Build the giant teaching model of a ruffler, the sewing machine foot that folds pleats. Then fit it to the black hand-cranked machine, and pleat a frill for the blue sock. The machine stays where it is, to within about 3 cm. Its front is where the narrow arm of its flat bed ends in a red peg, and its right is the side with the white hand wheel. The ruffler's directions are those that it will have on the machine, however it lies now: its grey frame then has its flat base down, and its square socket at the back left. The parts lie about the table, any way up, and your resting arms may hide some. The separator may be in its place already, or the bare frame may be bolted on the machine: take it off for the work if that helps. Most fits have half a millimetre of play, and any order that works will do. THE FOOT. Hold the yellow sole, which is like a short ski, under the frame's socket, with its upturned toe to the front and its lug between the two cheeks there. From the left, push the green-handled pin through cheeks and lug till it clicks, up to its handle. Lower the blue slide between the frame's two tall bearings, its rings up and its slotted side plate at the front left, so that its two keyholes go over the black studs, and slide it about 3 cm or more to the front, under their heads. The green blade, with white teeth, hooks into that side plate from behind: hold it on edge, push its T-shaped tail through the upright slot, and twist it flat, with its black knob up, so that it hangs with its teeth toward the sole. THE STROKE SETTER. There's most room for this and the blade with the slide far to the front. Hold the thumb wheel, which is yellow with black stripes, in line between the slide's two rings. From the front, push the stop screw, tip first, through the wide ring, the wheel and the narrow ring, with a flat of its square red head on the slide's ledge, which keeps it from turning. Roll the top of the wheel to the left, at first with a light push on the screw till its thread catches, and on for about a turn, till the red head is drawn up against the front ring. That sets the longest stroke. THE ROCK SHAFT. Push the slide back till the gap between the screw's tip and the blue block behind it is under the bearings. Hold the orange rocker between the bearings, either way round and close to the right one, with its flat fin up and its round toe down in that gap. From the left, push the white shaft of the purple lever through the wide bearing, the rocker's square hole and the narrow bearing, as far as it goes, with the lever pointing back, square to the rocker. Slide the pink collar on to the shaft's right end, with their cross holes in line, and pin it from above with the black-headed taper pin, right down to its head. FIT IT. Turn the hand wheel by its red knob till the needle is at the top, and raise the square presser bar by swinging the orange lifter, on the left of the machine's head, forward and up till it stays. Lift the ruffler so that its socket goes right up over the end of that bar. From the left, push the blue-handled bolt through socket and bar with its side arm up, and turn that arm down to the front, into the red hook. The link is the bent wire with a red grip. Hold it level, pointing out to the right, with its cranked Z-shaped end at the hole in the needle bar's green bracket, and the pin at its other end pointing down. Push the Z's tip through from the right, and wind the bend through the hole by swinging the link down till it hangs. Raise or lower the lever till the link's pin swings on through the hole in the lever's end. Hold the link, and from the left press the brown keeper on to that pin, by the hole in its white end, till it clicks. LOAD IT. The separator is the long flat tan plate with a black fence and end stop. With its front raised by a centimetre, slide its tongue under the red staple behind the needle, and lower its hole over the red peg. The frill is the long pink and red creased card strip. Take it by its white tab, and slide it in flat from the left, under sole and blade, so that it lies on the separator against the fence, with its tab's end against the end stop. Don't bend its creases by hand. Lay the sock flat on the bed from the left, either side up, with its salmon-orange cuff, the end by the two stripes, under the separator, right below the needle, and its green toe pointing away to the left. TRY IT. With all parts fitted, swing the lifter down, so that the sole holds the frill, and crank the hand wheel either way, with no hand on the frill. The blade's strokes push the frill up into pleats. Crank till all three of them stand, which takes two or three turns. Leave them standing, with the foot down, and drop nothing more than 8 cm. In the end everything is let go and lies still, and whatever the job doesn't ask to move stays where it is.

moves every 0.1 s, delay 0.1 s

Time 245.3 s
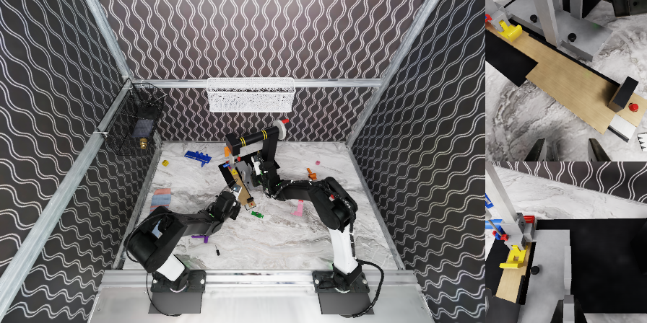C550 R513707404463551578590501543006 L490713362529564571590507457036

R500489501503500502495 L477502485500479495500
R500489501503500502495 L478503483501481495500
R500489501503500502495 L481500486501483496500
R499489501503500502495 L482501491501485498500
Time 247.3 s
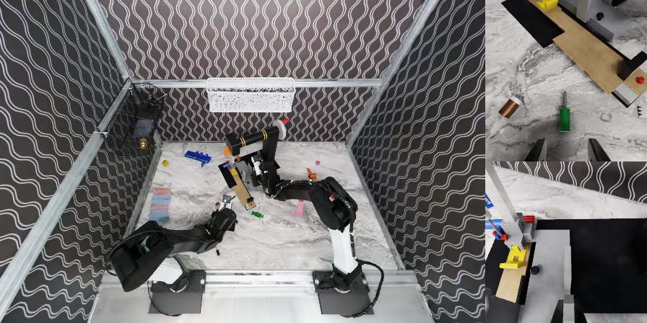C550 R513707404463551578590501543006 L484714351518561577597500477036

R500489501503500502495
R500489501503500502495
R499489501503500502495
R499489501503500502495 L506497506503502497500
R499489501503500502495 L512495512506503495500
R500489501503500502495 L510502515505503496500
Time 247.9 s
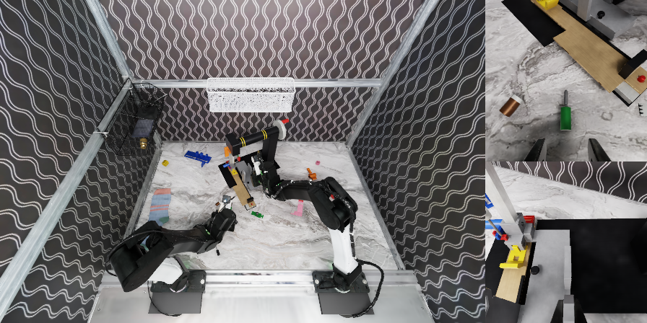C550 R513707404463551578590501543006 L483714351518561577597500478036

R500489501503500502495 L507509515503503498500
R500489501503500502495 L504511512501503499500
R499489501503500502495 L505509510501503499500
R499489501503500502495 L506507508501503499500
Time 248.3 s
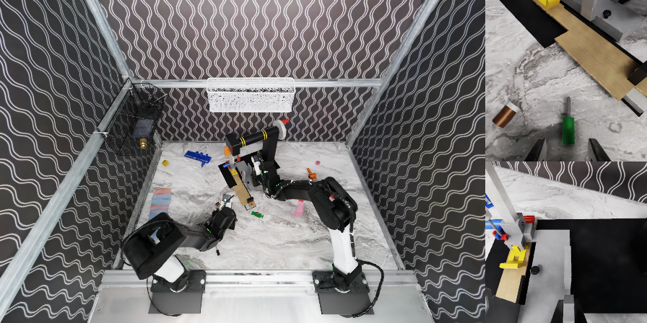C550 R513707404463551578590501543006 L483718355518560578598499478036

R499489501503500502495 L506506508501503499500
R500489501503500502495 L506505507501502499500
R500489501503500502495 L505504506
R499489501503500502495 L505504505501502500500
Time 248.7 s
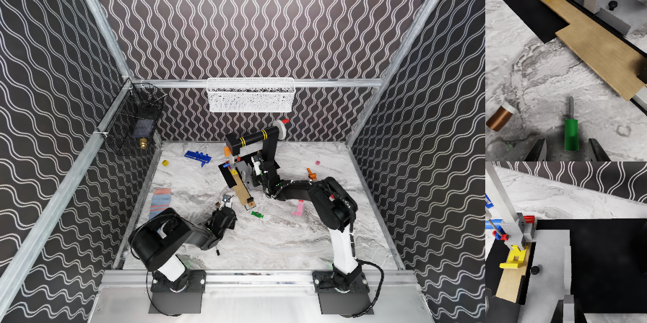C550 R513707404463551578590501543006 L483721356517561577598500478036

R499489500503500502495 L504505505500502500500
R499489501503500502495 L504504505
R500489501503500502495 L504501505
R500489501503500502495 L506499505
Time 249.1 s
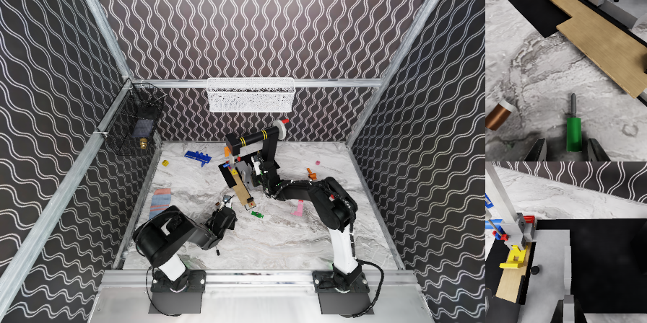C550 R513707404463551578590501543006 L483722356516562577598501479036

R500489501503500502495 L506498504501502499500
R499489501503500502495 L506498505501502499500
R499489501503500502495 L506498505501502499500
R500489501503500502495 L506498504
R500489501503500502495 L506497504
R500489501503500502495 L504497503
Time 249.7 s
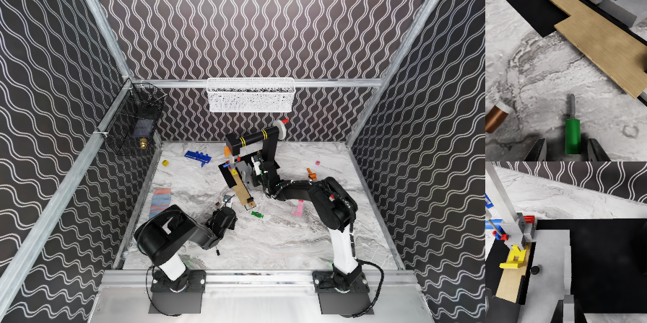C550 R513707404463551578590501543006 L483723356517562576597501478036

R499489500503500502495 L502498502
R499489501503500502495
R499489501503500502495
R500489501503500502495
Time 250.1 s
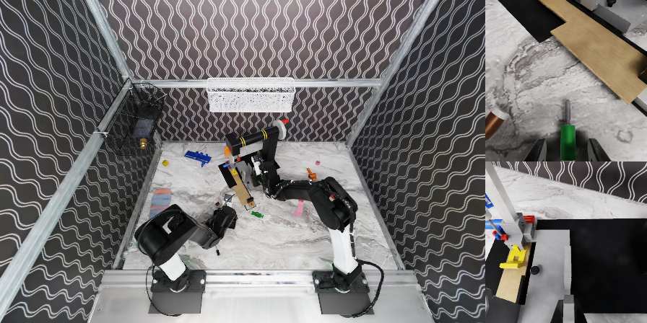C550 R513707404463551578590501543006 L484722357518561577597500477036

R500489501503500502495 L500500500500500500464
R500489501503500502495 L500500500500500500464
R499489501503500502495 L500500500500500500485
R499489500503500502495 L500500500500500500491
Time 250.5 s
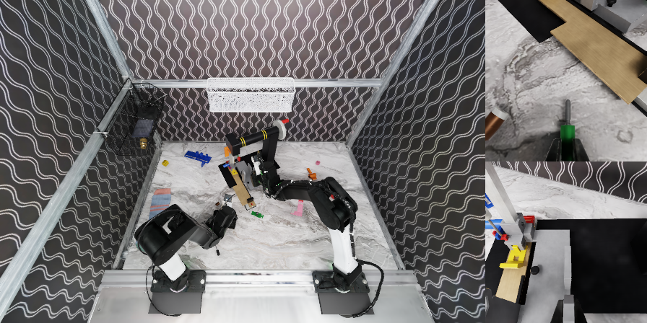C550 R513707404463551578590501543006 L484722357518561577597500477011

R499489501503500502495 L500500500500500500491
R500489501503500502495 L500500500500500500491
R500489501503500502495
R500489501503500502495
R499489501503500502495
R499489501503500502495
R499489501503500502495
R500489501503500502495
R500489501503500502495
R500489501503500502495
R499489501503500502495
R499489501503500502495
R499489501503500502495
R500489501503500502495
R500489501503500502495
R500489501503500502495 L497501496496503504491
R499489501503500502495 L493503491492506509491
R499489501503500502495 L499490500497512507491
R499489501503500502495 L506477508503518505491
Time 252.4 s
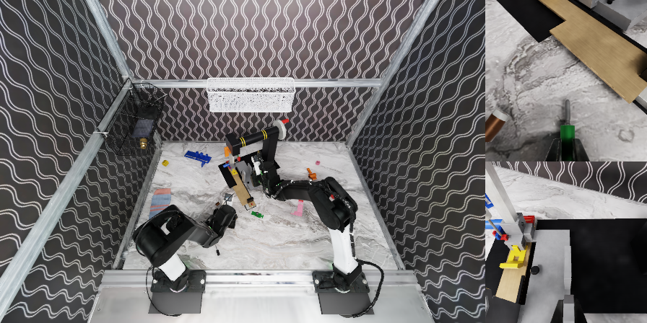C550 R513707404463551578590501543006 L484722357519563575597502474011

R500489501503500502495 L506475521508523504491
R500489501503500502495 L505478528509526505491
R499489501503500502495 L500485534509529507491
R499489500503500502495 L499490536510531508491
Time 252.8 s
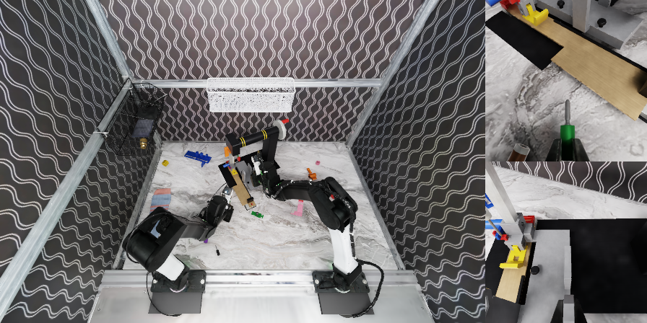C550 R513707404463551578590501543006 L481716365528561574591508460011

R499489501503500502495 L498495536509533509491
R500489501503500502495 L498497534509534509491
R500489501503500502495 L505495522507528506491
R500489501503500502495 L504498519506527506491
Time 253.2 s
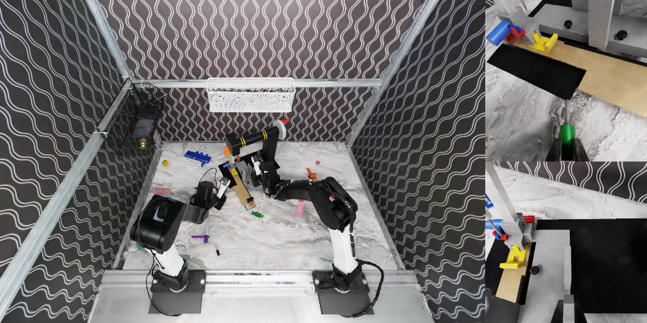C550 R513707404463551578590501543006 L476715377538559571580517443011

R499489501503500502495 L501502519504527507491
R499489501503500502495 L497506525503529508491
R499489501503500502495 L491505528503528508491
R500489501503500502495 L494505524503529508491
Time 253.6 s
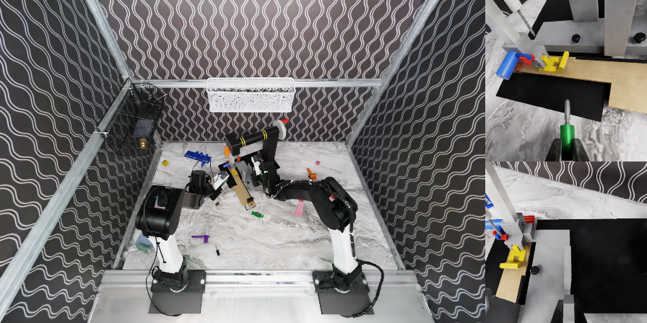C550 R513707404463551578590501543006 L472714391549557565563528428011

R500489501503500502495 L496507519501530508491
R500489501503500502495 L498505516501522505491
R499489501503500502495 L498503512500514502491
R499489501503500502495 L500501506499508499491
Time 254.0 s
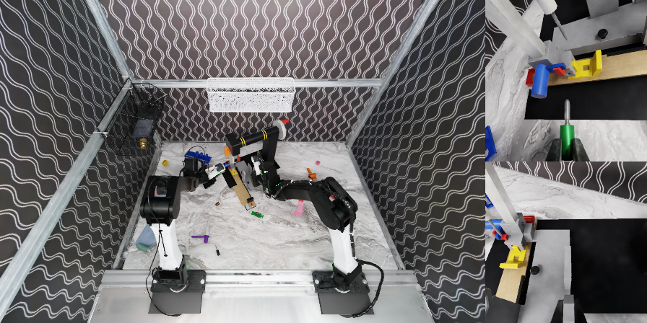C550 R513707404463551578590501543006 L467714404557558559544539419011

R499489501503500502495 L503501502498506498491
R500489501503500502495 L506501500498504498491
R500489501503500502495 L510503498497503498491
R500489501503500502495 L514505497497503497491
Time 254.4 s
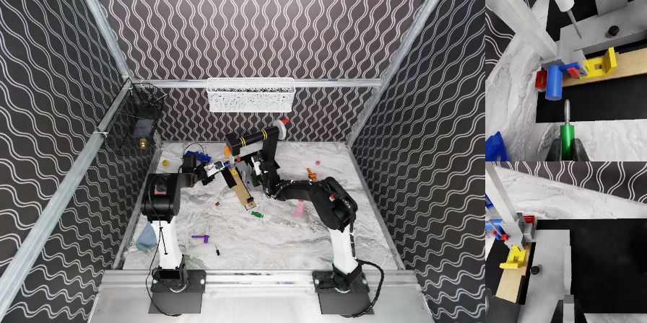C550 R513707404463551578590501543006 L466713407558557558541541419011

R499489501503500502495 L516506498497503497491
R499489501503500502495 L514506498497502497491
R499489501503500502495 L516504499498502497491
R500489501503500502495 L515502501498501497491
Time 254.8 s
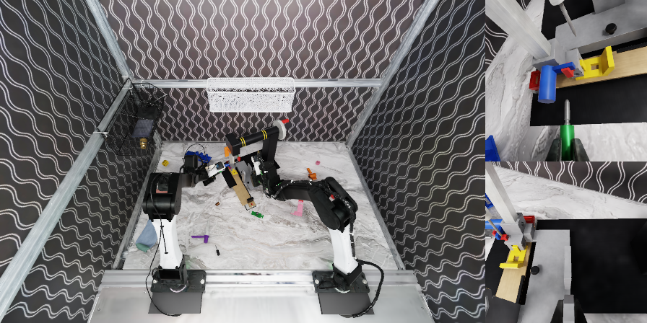C550 R513707404463551578590501543006 L468715407558558557540540418011

R500489501503500502495 L515501503498501497491
R500489501503500502495 L514502502498501498491
R499489500503500502495 L514503500498501498491
R499489500503500502495 L511503498498501498491
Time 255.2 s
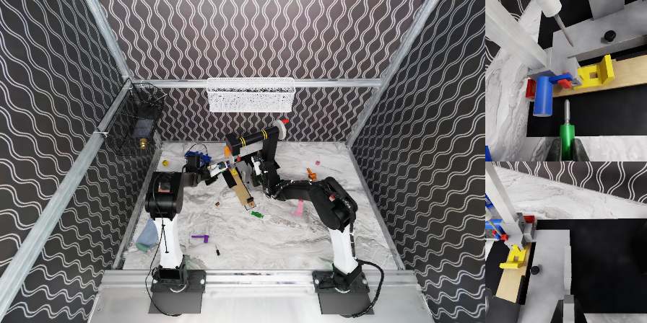C550 R513707404463551578590501543006 L470715408559558556539540417011

R499489501503500502495 L509502498498500498491
R500489501503500502495 L506501499498500498491
R500489501503500502495 L506501499498500498491
R500489501503500502495 L506501498497500498491
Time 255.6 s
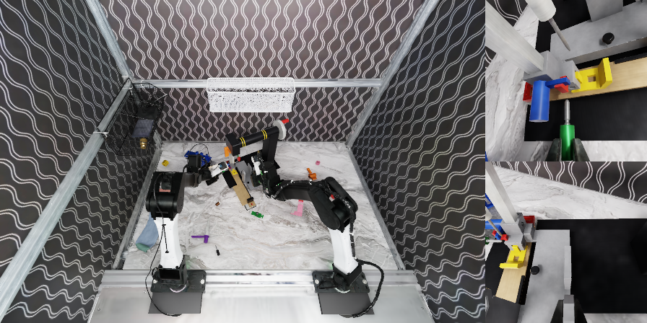C550 R513707404463551578590501543006 L471716408560558556539540417011

R500489501503500502495 L506501498497500498490
R500489501503500502495 L506501498
R499489501503500502495 L504502498
R499489501503500502495 L502502498
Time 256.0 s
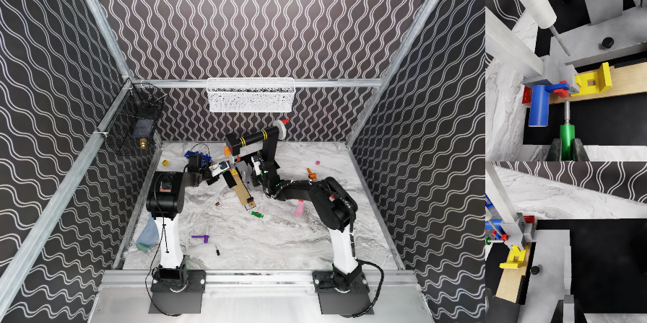C550 R513707404463551578590501543006 L473716408560557555539539417011

R499489501503500502495 L501502498
R500489501503500502495 L500501498
R500489501503500502495
R500489501503500502495
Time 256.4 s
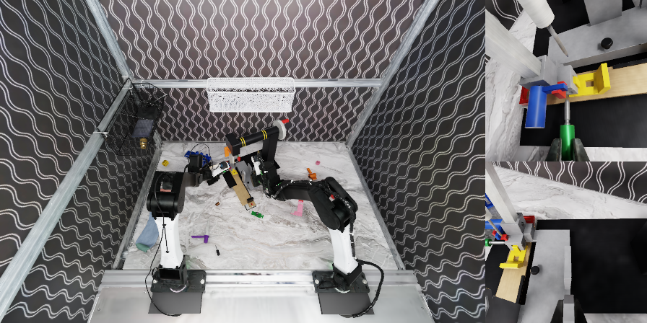C550 R513707404463551578590501543006 L473716408560558555540538416011

R499489501503500502495
R499489501503500502495
R499489500503500502495
R499489501503500502495
R500489501503500502495 L503499494
R500489501503500502495 L506499488
R500489501503500502495 L508499482
